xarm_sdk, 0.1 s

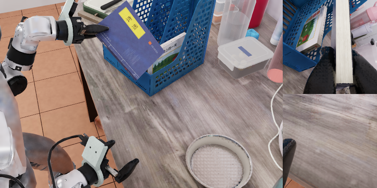R 247 -112 41, 95 23 -22, 26 -96 12, 78. L 335 139 235, 95 -9 -28, 17 -62 77, 13. Camera 68 -498 706, 36 59 -72, 86 -52 0
right.set_servo_cartesian([246.8, -111.9, 41.5, 150.3, -75.6, 44.4])
right.set_gripper_position(850)
left.set_servo_cartesian([335.0, 139.3, 235.3, 110.4, -35.2, 72.4])
left.set_gripper_position(139)

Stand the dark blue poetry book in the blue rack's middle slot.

right.set_servo_cartesian([246.7, -111.8, 41.2, 150.3, -75.6, 44.4])
right.set_gripper_position(838)
left.set_servo_cartesian([341.9, 150.3, 252.3, 106.6, -40.8, 80.2])
left.set_gripper_position(0)
